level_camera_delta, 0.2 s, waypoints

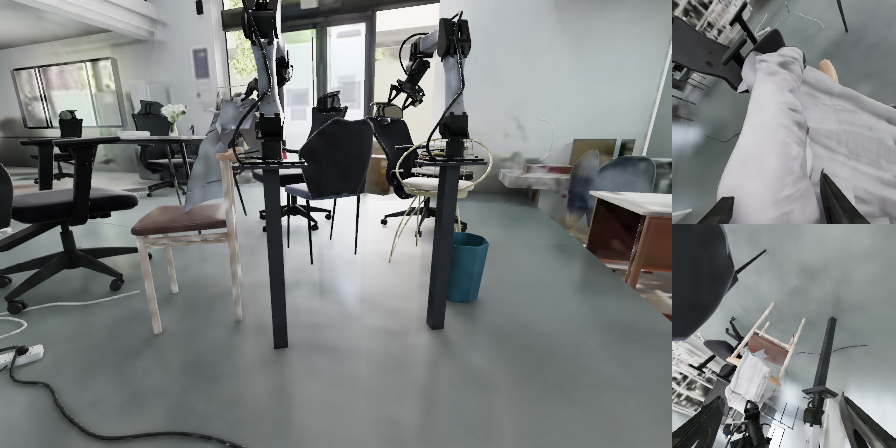R 261 -135 1443, -54 84 5, 50 36 -79, 91. L -336 -120 1296, -79 52 34, 61 56 56, 56. Camera 745, 0 27 96, 100 0 0

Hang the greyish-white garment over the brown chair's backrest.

R500500500500500500501 L476541484494515496460
